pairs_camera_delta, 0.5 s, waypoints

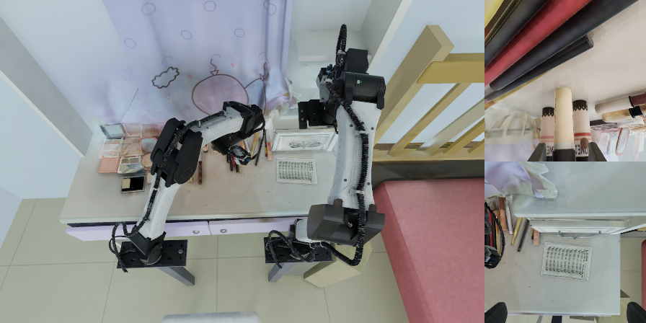R 210 -115 698, -4 5 100, 100 -4 4, 94. L -93 -63 943, -49 18 86, -56 69 -46, 33. Camera 835, 1 -52 -85

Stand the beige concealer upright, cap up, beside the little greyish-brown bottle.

R: position x=+0 y=+0 z=+0 | L: position x=+16 y=+5 z=-54 rotation rx=-2.1 ry=+3.0 rz=-3.7 grip=+34
